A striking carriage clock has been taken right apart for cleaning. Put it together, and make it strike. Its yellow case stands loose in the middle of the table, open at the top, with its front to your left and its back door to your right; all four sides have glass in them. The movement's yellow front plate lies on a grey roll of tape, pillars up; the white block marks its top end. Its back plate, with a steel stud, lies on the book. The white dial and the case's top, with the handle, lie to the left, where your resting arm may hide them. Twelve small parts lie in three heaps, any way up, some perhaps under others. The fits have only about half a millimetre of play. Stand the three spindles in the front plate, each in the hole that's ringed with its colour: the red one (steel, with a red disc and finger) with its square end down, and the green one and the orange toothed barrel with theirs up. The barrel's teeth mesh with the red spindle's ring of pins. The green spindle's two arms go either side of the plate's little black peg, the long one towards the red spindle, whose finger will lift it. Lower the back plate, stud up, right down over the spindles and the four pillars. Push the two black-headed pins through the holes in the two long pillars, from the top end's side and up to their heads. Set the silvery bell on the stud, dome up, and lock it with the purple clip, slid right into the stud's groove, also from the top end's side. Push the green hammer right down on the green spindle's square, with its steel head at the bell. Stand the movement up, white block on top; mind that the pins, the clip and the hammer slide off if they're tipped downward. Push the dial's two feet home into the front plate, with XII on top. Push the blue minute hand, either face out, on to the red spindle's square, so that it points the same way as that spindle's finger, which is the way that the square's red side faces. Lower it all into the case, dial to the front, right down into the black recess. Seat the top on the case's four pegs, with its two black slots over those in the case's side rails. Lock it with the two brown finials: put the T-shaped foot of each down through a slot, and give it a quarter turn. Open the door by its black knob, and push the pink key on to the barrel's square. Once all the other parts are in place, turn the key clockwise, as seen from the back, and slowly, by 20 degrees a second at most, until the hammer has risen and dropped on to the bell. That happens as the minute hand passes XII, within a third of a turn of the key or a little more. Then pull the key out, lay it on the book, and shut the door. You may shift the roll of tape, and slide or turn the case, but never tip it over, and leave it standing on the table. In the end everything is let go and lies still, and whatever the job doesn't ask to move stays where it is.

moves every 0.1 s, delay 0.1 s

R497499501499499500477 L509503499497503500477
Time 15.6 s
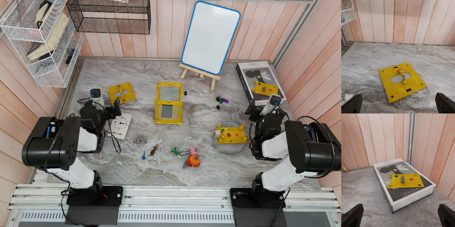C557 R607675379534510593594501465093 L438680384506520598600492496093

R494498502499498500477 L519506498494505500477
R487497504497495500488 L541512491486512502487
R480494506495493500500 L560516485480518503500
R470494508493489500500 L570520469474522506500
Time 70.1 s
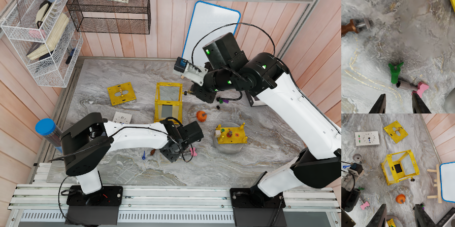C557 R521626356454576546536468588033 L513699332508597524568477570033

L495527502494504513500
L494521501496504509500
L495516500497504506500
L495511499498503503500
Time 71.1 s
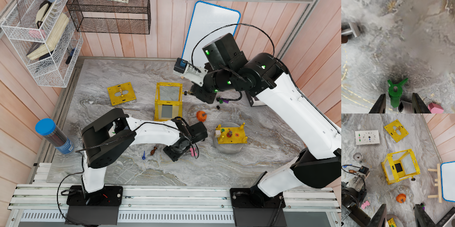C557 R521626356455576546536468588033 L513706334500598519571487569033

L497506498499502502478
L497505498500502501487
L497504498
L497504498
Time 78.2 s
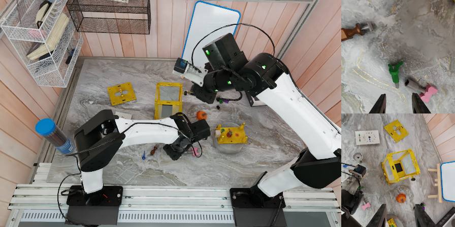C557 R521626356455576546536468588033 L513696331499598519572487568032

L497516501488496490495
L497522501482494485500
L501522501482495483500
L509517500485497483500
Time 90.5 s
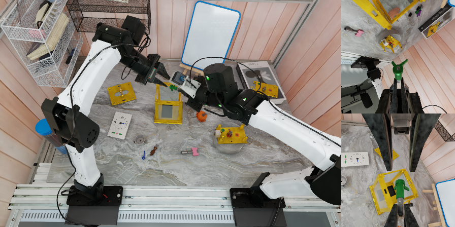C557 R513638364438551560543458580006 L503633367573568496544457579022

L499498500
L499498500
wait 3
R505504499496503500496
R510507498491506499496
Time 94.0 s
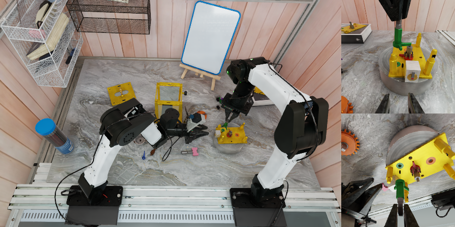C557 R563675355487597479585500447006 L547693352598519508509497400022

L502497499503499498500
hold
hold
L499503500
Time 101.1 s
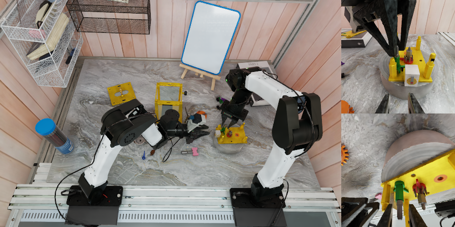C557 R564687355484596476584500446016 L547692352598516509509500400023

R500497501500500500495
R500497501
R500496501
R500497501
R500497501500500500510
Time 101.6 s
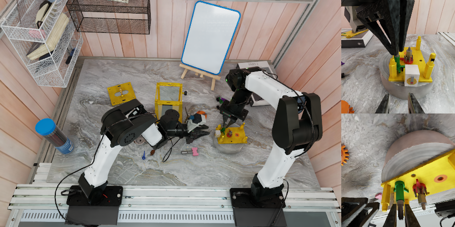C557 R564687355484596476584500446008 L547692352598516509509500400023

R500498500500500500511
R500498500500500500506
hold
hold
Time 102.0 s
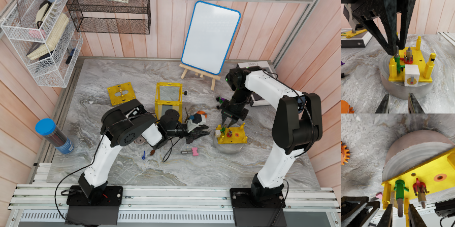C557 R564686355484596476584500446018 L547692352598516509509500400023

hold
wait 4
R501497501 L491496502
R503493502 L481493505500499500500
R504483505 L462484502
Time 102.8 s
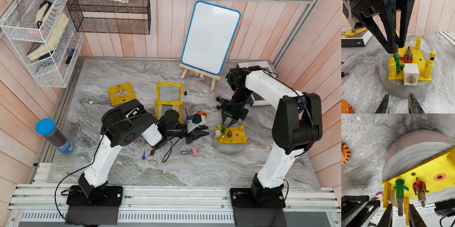C557 R564685355484596476584501446018 L545694352598518510510499401023

R505475506 L447472501
R497474516507489506514 L451469497503502497500
R488478522513477512514 L464474494503504497500
R475497533525461518507 L484487491502506498500
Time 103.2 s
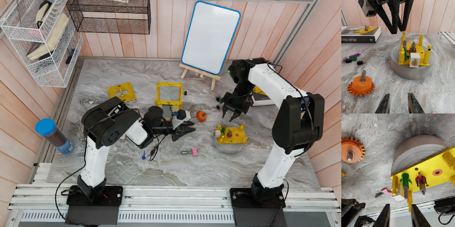C557 R563678360482597481586506450028 L530687354597517514515500401023

R464513544535449523500 L494495491500506500500
R463529545537450521500 L499497493500505500500
R462536541536455518500 L499497496500503500500
R470528532527469513500 L499496497
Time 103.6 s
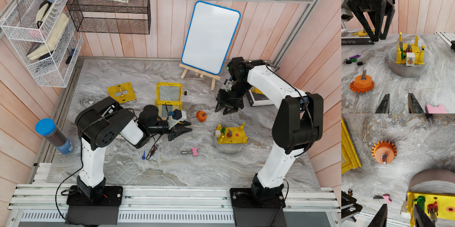C557 R557682369470595496595529492031 L528686353598517511511500401023

R477519525519481509500 L499496498
R485509518512489506500 L499496498
R490505511508494504500 L499498499
R492504505505496503500
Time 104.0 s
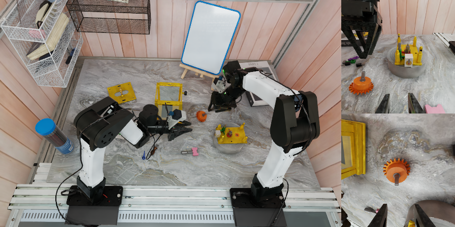C557 R552688375464593505592535515031 L528685352598516510510501400023

R494504502503497502500
R494504501502497502500
R494504501502497502500
R495503501502498502500
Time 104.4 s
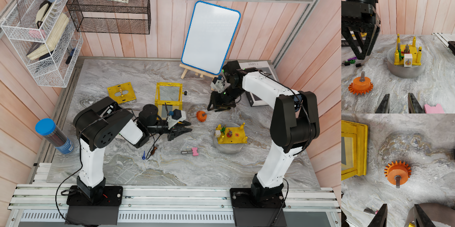C557 R551688376463593506592536518031 L528685352598516509509500400023

R497503500
hold
hold
hold
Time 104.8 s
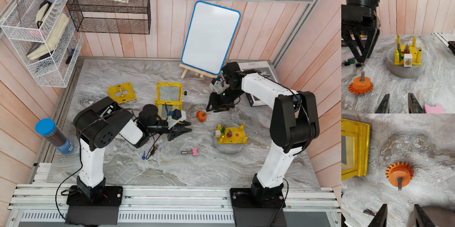C557 R550689376462592507591537519031 L528685352598516509509500400023

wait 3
R499502500
R498504500
R495512500
R493519501
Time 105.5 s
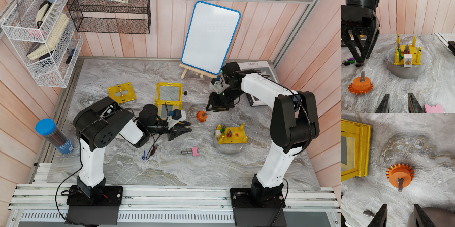C557 R550689376461592507591537520031 L528685352598516509509500400023

R491523502
R491524503
R493519504
R495514505
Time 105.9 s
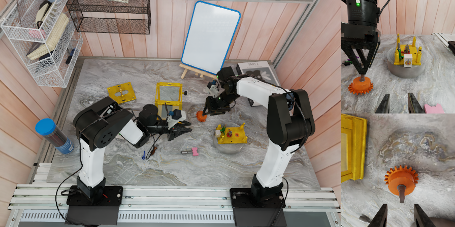C557 R547696375461592505591537521031 L528685352598516509509500400023

R497509506
R498507505
R500506503
R501505501
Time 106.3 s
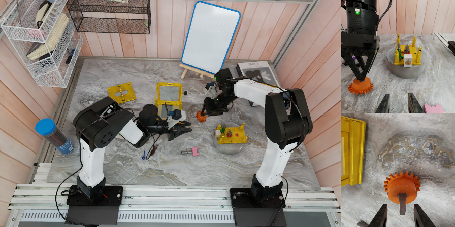C557 R546698376461592507590537521031 L528685352598516509509500400023

R501504500
R501504500
R501503501499502499478
R501503501499502499478
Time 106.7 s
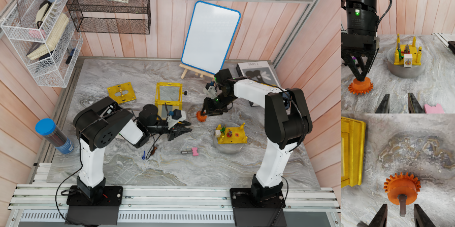C557 R545698376461592507590537521020 L528685352598516509509500400023

R502503500499501499489
R501502501
hold
hold
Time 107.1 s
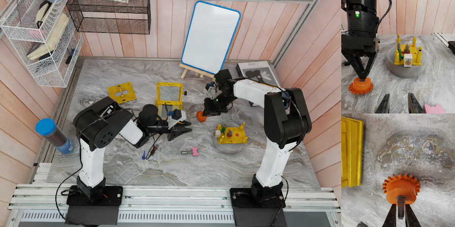C557 R546699376461592506591537520009 L528685352598516509509500400023

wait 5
R501499501500501500492
R501499501500501500492
R501500500500500500495
R501500500500500500495
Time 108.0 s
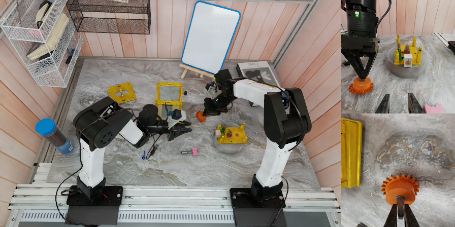C557 R546699376461592507591537519007 L528685352598516510510500400023

R501500500500500500495
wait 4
R500497500 L506498499499500501500
R500494500 L512497498499500502500
R500485500 L529491494498500507500
R500476501 L545484490497500510500
R507459499498508500494 L556478487498501513500
R514445497495517499494 L556482487498499516500
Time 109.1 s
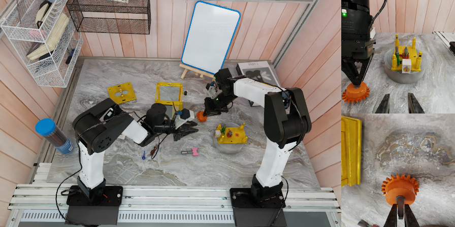C557 R546697376463593504592536518007 L539680349597522508508500400023

R528431488489536497494 L542495493496497518500
R541423479484552495494 L529504496496496518500
R549430468480564494494 L516508498497497515500
R552442461477570493494 L510507498498498512500
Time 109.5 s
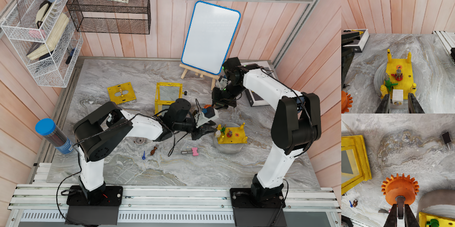C557 R556678373469595508591532475007 L552676348593534510510501401023

R550461454476573492494 L506505496498499508500
R549473451476575491494 L505503495499500505500
R547488449479576491494 L504501495
R547501445480577490494 L505497496
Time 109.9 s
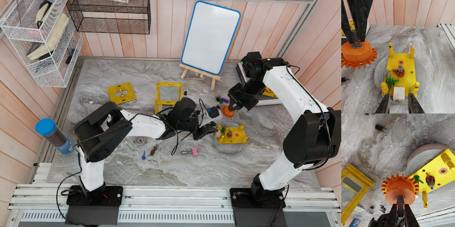C557 R568669363478597505559518421007 L552678348591540511512500401023

R533514455485559491494 L506496496
R519519470490540493494 L506495496
R508516485496522496494 L505495497
R503510495500512497494 L503496498
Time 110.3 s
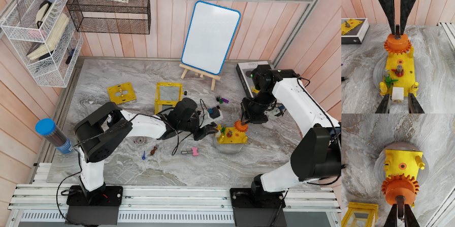C557 R577674350487599497509498400007 L553678347591541511512500401023

R502502500503507498494 L501498499
R501498500504504499494
R501497497503502499494
R501496496 L501498500
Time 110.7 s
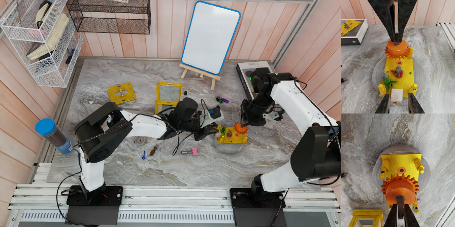C557 R578676351488599498500498400007 L553678347590541510511500401023

R501495496
R501495495
R501496496
R501498497
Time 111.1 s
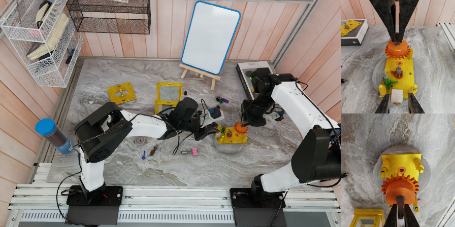C557 R578675350488599500500500400007 L553678347591541510511500401023

R500500498
R500502498
R500501498
hold
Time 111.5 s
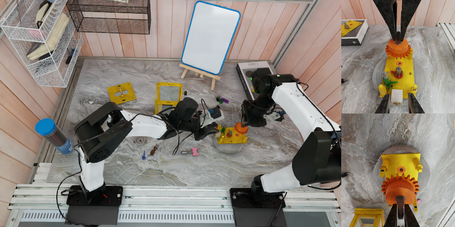C557 R578675350488599501500501400007 L553678347591541510511500401023

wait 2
R500501499
hold
R500504499499501499494
R499506498
R499508499499502498494
R499508501
R500508504
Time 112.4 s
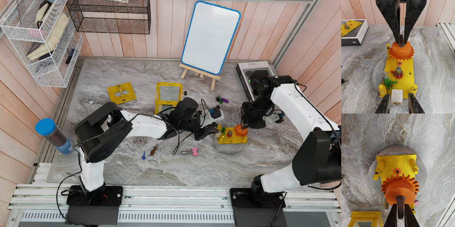C557 R578677348490599498499498400007 L553678347591541510511500401023

R500508505
R500507505
R499505505
R499503505
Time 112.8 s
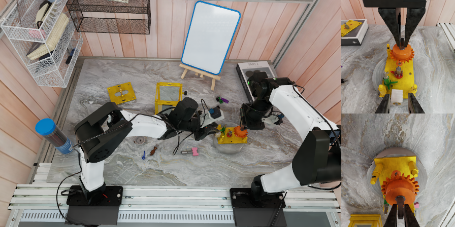C557 R578679348490600498498498400007 L553678347591541510511500401023

R499502505
R499502504
R499502504
R500502503
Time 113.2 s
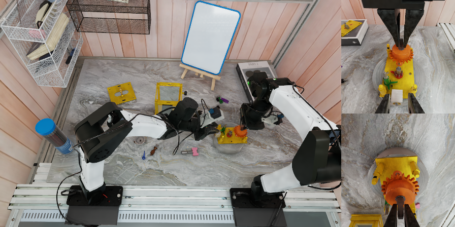C557 R578679348490600499498499400007 L553678347591541510511500401023

R500502502
R500502501
hold
hold
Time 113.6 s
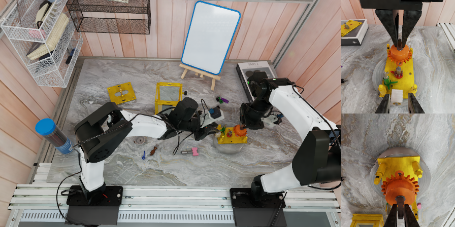C557 R578679349490600500498500400007 L553678347591541510511500401023

hold
hold
hold
hold
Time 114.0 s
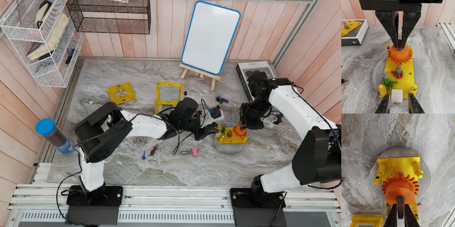C557 R578679349490600500498499400007 L553678347591541510511500401023

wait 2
R500501500
R500503500
R500504500
R500505500
R500505501
R500504502
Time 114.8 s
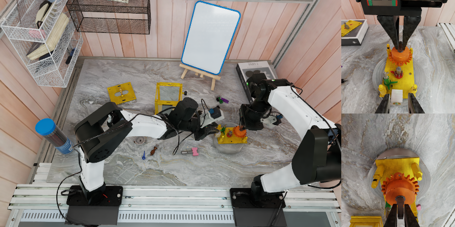C557 R578681349490600499498499400007 L553678347591541510511500401023

R500503502
R500503502
R500502502
R500502502
R500502502
R500502502
R500502502
R500502502
R500502502
R500502502
R500502501
R500502500
R500502500
R500502500
R500501500
hold
R500494499
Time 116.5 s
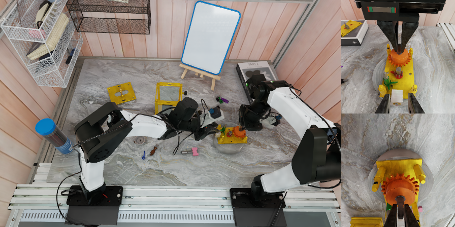C557 R578683349490600500498499400007 L553678347591541510511500401023

R500490500
R500488499
R500485500
R500485500
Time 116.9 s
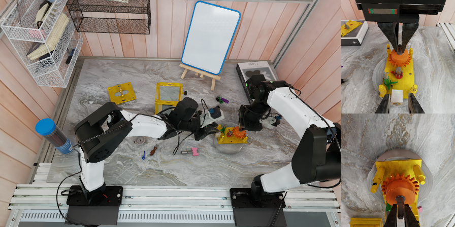C557 R578682349490600499498499400007 L553678347591541510511500401023

R500486500
R500488499
R500489499
R500489499
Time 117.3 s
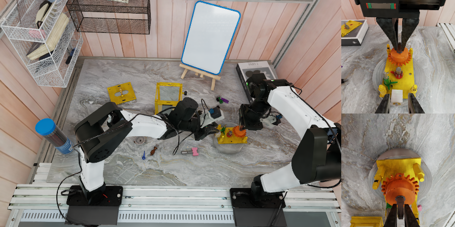C557 R578681349490600499498499400007 L553678347591541510511500401023

R500490500
R500490500
R500492500
R500495499
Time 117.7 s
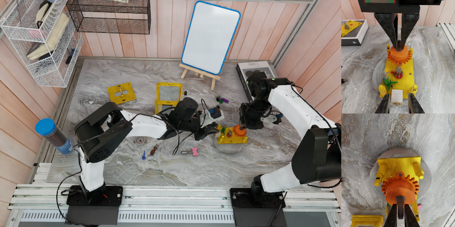C557 R578679350490600499498499400007 L553678347591541510511500401023

R500497498
R500498499
R500498501
R500498501
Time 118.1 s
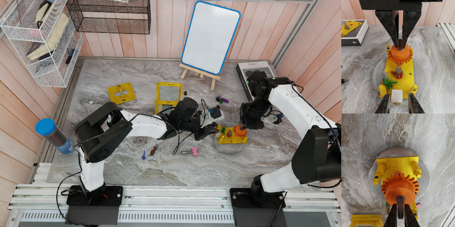C557 R578679349491600498498498400007 L553678347591541510511500401023

R500498501
hold
hold
hold
hold
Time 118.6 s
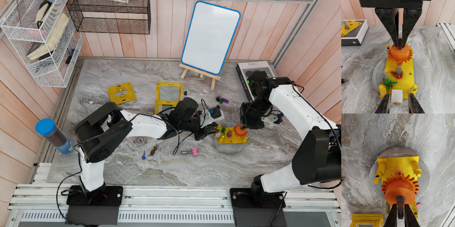C557 R578678349490600499498499400007 L553678347591541510511500401023

hold
R500501501
R500502501
R500504501
R500505501
R500505501
R500505500
R500505500
R500505499
R500505499
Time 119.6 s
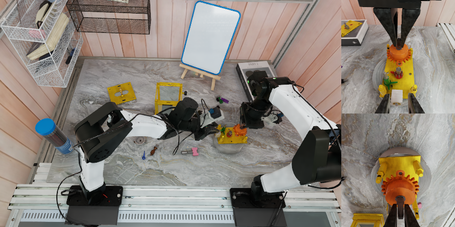C557 R578678350490600500498500400007 L553678347591541510511500401023

R500504498
R500503498
R500502499
hold
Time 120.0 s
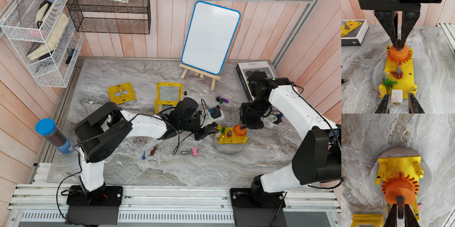C557 R578679349490600500498500400007 L553678347591541510511500401023

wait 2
R500501500
R500502500
R500504500
R500505499
R500506500
R500506501
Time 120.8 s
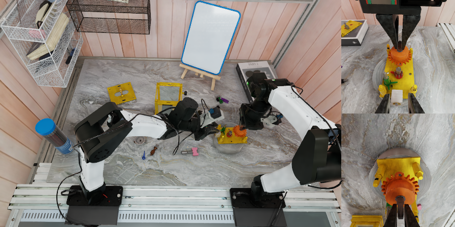C557 R578680349490600500498499400007 L553678347591541510511500401023

R500504501
R500504501
R500502501
R500502501
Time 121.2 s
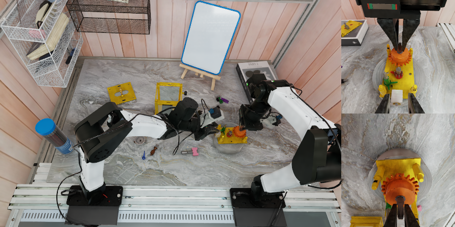C557 R578681349490600500498500400007 L553678347591541510511500401023

hold
hold
hold
hold
hold
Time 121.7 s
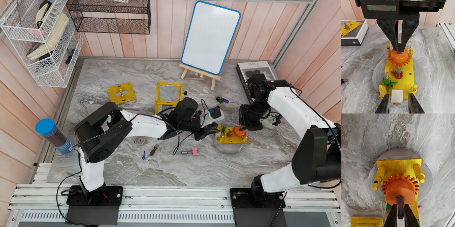C557 R578682349490600500498500400007 L553678347591541510511500401023

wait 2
R500501500
R500502500
R500505500
R500507500
R500506500
R499506501
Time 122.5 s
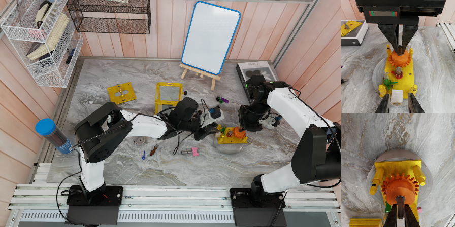C557 R578683349490600499498499400007 L553678347591541510511500401023

R499506501
R500505501
R500504501
R500502502
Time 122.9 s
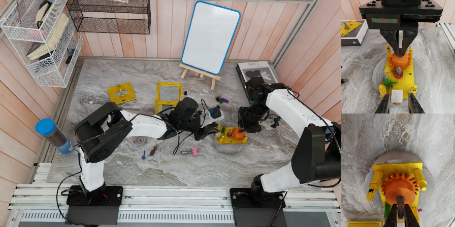C557 R578685349490600499498499400007 L553678347591541510511500401023

R499502501
R499502501
R500502501
R500502501
R500502501
R500502501
R500502502
R500502501
R500501501
R499502501
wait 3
R500503501
R500504500
R500506500
R500507500
R500507500
R500507500
